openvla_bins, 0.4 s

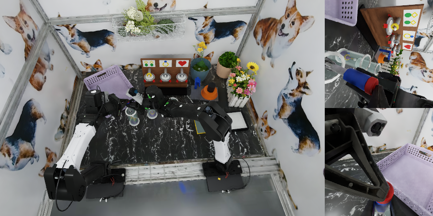R -177 -22 931, -93 1 37, 19 -84 50, 20. L -185 -37 894, 59 -35 73, 25 -78 -57, 0. Camera 977, -2 -52 -85

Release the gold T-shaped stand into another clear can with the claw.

129 125 124 127 129 129 0 128 116 113 128 128 128 0
